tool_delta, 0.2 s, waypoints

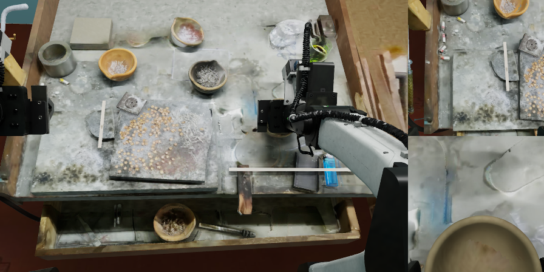R 213 638 387, -3 82 57, 100 1 5, 94. L -267 456 275, -1 82 57, 100 -1 2, 93. Camera 703, 5 89 45, 100 -6 0

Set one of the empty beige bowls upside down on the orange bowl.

R502501500500500500500 L500500500500500500501
